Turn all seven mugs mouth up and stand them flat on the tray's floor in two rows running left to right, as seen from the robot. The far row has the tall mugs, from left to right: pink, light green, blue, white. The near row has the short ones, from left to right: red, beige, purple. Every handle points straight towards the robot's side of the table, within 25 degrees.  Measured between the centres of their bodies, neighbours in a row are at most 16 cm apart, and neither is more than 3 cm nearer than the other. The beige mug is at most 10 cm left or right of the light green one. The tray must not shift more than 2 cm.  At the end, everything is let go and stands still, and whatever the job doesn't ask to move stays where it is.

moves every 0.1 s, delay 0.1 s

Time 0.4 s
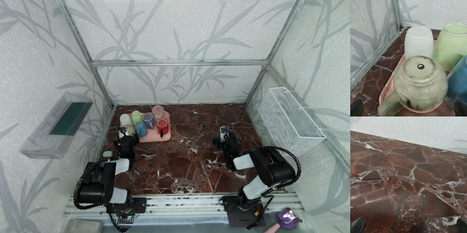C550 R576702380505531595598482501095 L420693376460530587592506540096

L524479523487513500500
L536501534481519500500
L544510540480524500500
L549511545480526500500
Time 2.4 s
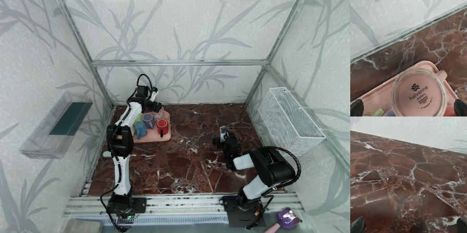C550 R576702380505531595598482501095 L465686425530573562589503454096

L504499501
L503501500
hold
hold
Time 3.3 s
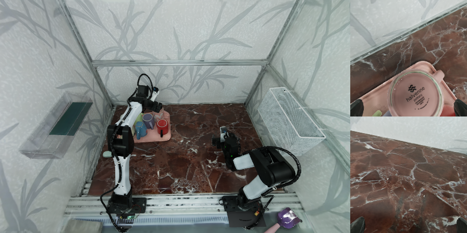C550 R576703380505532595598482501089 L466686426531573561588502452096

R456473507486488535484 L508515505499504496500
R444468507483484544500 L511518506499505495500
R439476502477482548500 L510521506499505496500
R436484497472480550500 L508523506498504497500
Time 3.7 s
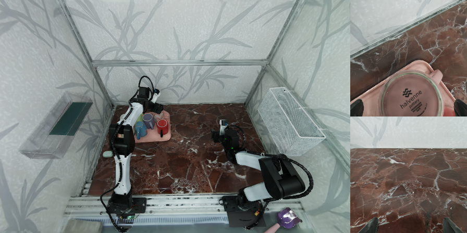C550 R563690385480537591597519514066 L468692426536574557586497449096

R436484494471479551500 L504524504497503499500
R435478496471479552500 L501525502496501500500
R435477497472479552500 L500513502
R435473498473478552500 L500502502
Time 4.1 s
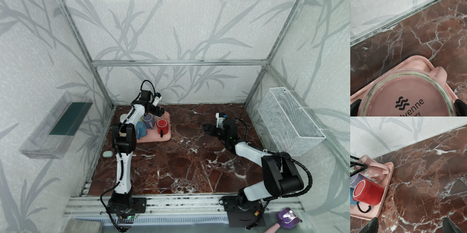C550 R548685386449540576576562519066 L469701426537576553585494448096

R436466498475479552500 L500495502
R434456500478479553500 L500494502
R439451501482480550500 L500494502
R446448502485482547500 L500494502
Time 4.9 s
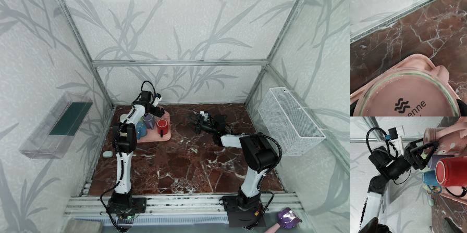C550 R519675388411504545502600495066 L469702426537577552585494448083

R499486501503499504500 L500497501501500500460
R499489502503499502500 L500498501502500500460
R499492502503499501500 L502481507506500501460
R500495502 L503464513511500503490
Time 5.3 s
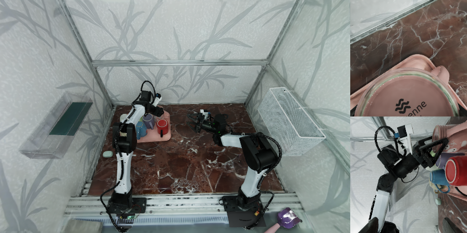C550 R518672388410501544499600496066 L469702426537577552585494448084

L504444513513500502490
R500502500 L505425513514500501490
R500503500 L507412508516499494490
R500503501 L506408501518498489490
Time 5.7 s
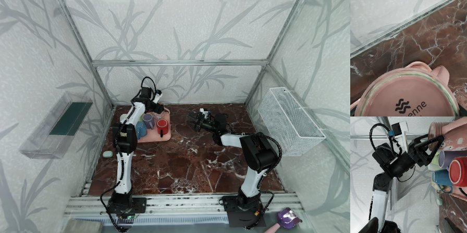C550 R518671389410500543499600498066 L470689430536573558585500447084

R500503501 L509409482510496476490
L513398468505495464490
L517384460502494453490
L518377456500494446490
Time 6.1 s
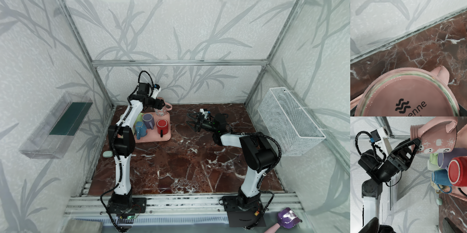C550 R518671389410500543499600497066 L474677423546567558586484451084

L517389456499494444490
L518404456497495444490
L518438459496496447490
L518462463497497450490
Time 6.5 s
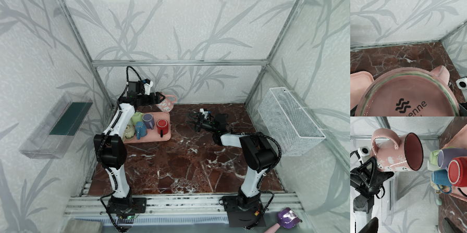C550 R518671389410500543499600498066 L479655409566545559572441464084

L515479465498497453490
L514481466500496454490
L513474466503495454490
L513465464506494454490
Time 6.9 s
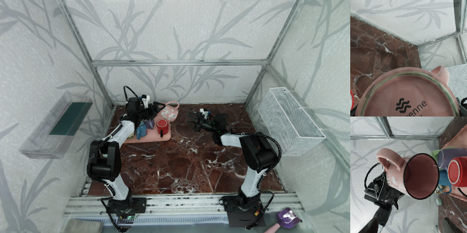C550 R518671389410500543499600498066 L482667398575529560545411488084

L513456465509495457490
L509453467510494460490
L503445480514494470490
L497440491517495479490
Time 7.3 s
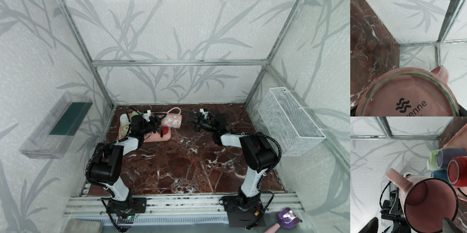C550 R518672389410500543499600498066 L488674386577510563510401503084

L495438498519496487490
L494446498518496491490
L494454497515497493490
L495457497514497494490
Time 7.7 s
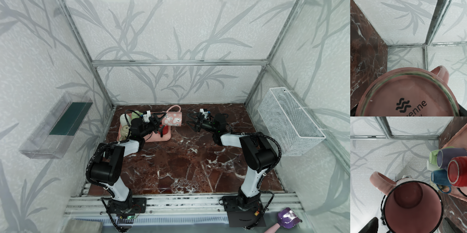C550 R518671389410500543499600498066 L488669386577502564503400499084

L495461497513498495490
L497471497511498497490
L498483499508499498490
L499493500504499499490
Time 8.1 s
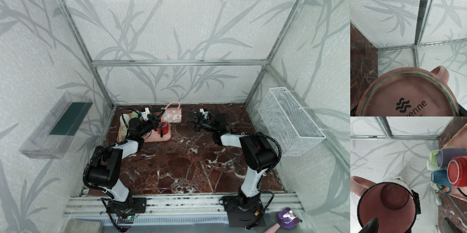C550 R518671389410500543499600498066 L487660385576493565499401489084

L499499501
L499502501
L500504501
L500504501
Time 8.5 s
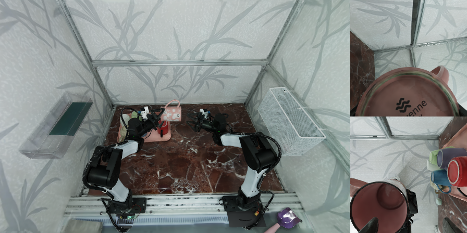C550 R518671389410500543499600498066 L487658385575490565498401486084

L500504501
L500504501
L500504501
L500504501
L500504501
L501504501
R491499501500499501500 L501504500
R482499502 L500504501
R470500504499498502500 L500504501
R463502505498499503500 L500504501
R465502507498501502500 L501503500
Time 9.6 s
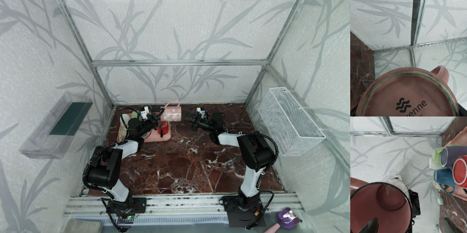C550 R512670389408499540498600499066 L487658385575490565498401486084

R471499508499502502500 L500503501
R484498507500503501500 L500503501
R494500507499504501500 L500503501
R500505505498503500460
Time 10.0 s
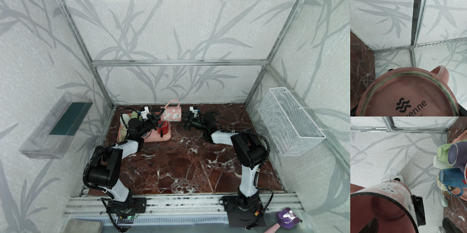C550 R502669390408497539497600500066 L487658385575490565499401487084

R500506504498503500460
R500506503498502500460
R500506503498502500472
R500505501498501500483
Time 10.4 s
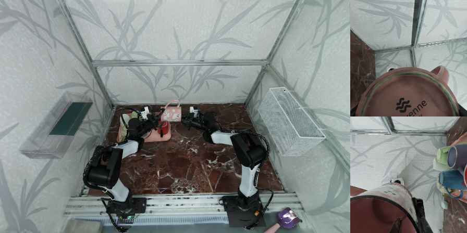C550 R502671391409498541497600498007 L487659385575490565499401486084

R500499501500501500493
R500499501500501500493
R500499501500501500493
L499500499499500500514
L499500499499500500513
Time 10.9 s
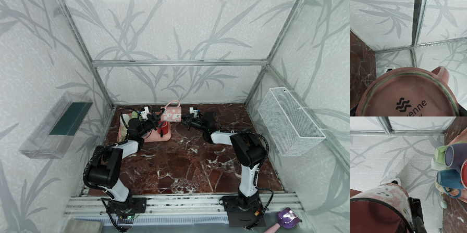C550 R502671391409498541497600498007 L487659385575490565499401486084

R511500501501500498493 L488500499499500500512
R521498500504499497493 L478501499
R522503498508494486493 L468504499500502506500
R522506497512491475493 L461507500500503512500
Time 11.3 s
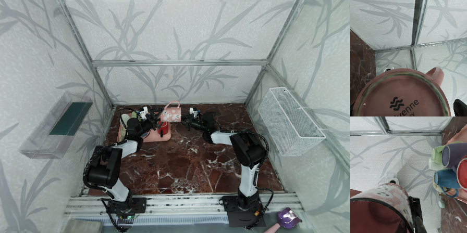C550 R504673391408502540501600498007 L483660386576492565499401489096

R518509497515488465493 L464509501502505523500
R512505494518484461493 L471513500502508532500
R505493487522479461494 L481526499498512538488
R502488483524476461493 L482542497493512541488
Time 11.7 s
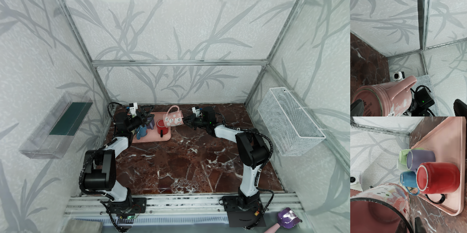C550 R510683395413532537536593504007 L470657389575501567518403481093

R502490482523476460494 L480554495489512542493
R503497481520476460494 L477559492487511542500
R504506483517477459494 L476563491486511543500
R506516485514479458494 L474566490485510543500
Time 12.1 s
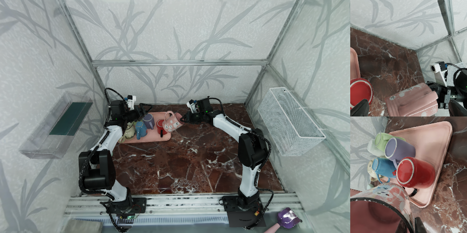C550 R509681394426560532568566532007 L464660393572529563553419476085

R509520487513480457494 L472564488485510543500
R509516488513481458494 L470559487486509543500
R509508491513482463494 L468555487486509543500
R509503494513484467494 L467552487487509543500
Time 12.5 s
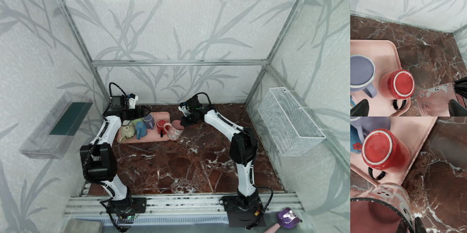C550 R509689391455584530581525553007 L455671396557558558580445476085

R507496497509489479494 L467550488487509543500
R506492499505494489494 L468549488487510543500
R503489500502497498494 L472544488487510540500
R499487500 L473540488488509537500
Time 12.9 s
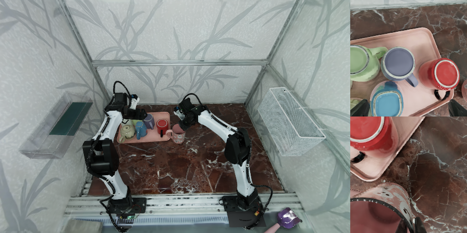C550 R511692389475591533578499563007 L445680398532577555594480474085

R496486500500498504494 L479532486488506527500
R495486500500498505494 L487526485489505517500
R494488499500499505494 L493521486489504509500
R495493498499499505494 L497519486490503505500
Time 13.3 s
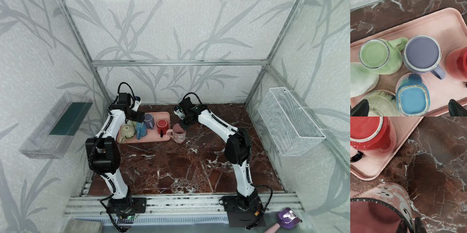C550 R511690390475591534577497563007 L439685398513584552596503471085

R497495497499499503494 L500518486490503503500
R498495498 L501519486490503502500
R500495499 L502517487490503501500
R500495500 L502513489492502500500
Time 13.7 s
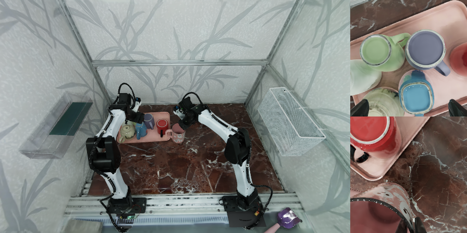C550 R510690389472590533576500564007 L438687397511586549595505469085

R501495501 L502506492495501500500
R501495501 L502501495
R501496501 L502499498
R501497501 L500498500
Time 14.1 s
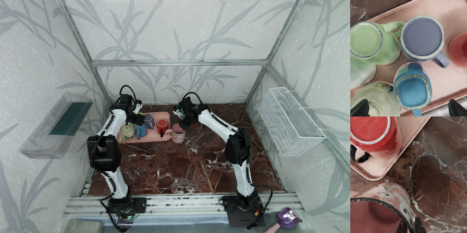C550 R510690389472590532576500565007 L438690394512589543594504467085

R500497500 L500497501
R500497500 L500497501
R500497500 L500497501
R500497500 L500498501
R500497500 L500498501
R500497500 L500498501
R500497500 L500498501
R500497500 L500498501
R500497500 L500498501
R501505500500500499494 L502507503499501498500
R501512499500500498494 L505515505498502497500
R501521499499500497494 L506527506495503496500
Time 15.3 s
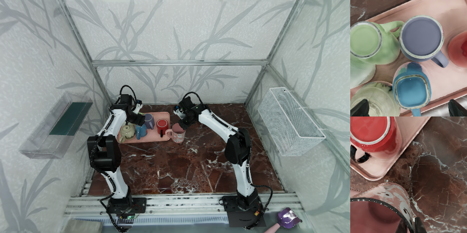C550 R510690389472590533576500564007 L439690394512589544594503467085

R502529498499500496494 L506539506492503496500
R502531499499500497494 L503543503490502498500
R502529500499501497494 L501540500490501499500
R501520501 L500525500494501500500
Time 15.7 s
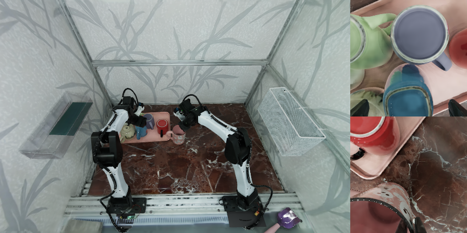C550 R511695388474591532577500564007 L440699395515592537594498466085

R499514502 L500514500497501500500
R500513501 L500508500
R501514500 L500507500
R502515499 L500507500
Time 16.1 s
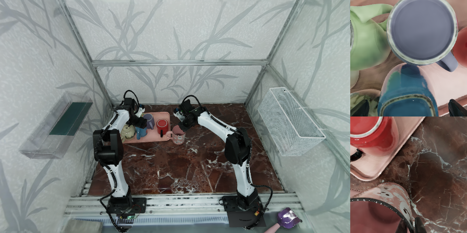C550 R510695389473591533577499564007 L440702395515593535594497466085

R502515499 L500507499
R502514499 L500507499
R501510499 L500507499
R500508500499500499518 L500506499498500500460
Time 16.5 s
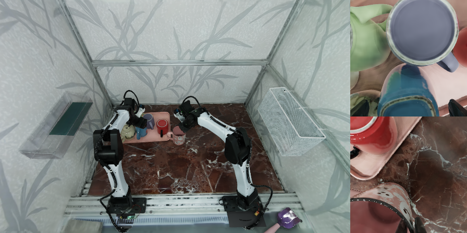C550 R511697389475591533577498564007 L440703395515593534594497465085

R500508500499500500518 L500504499499500500460
R500496499499500499514 L500503499499500499460
R503487495497500498500 L500503499499500499460
R506475489496500502500 L502484502504500501460
